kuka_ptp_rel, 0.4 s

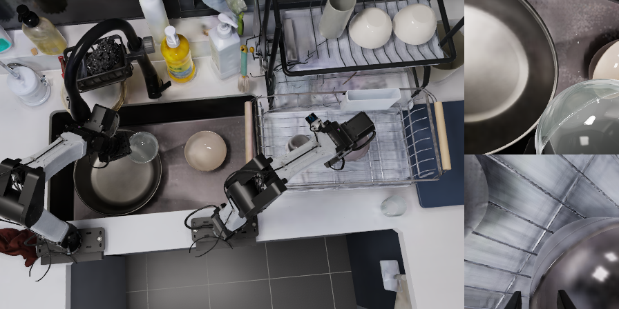R joints -62 101 77 -50 1 -92, 181 -572 295, 12 -24 -96, 47 -84 27, 29. L joints -26 99 51 -32 15 -38, 266 54 203, 5 -30 -95, 17 -94 31, 6. Camera -105 -261 1447, 26 -1 -97, -9 -100 -2

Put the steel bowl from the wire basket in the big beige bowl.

R: PTP_REL {A1 0.07, A2 -0.24, A3 -0.43, A4 0.40, A5 0.15, A6 0.03}
R: GRIP(0.0)
L: GRIP(0.0)
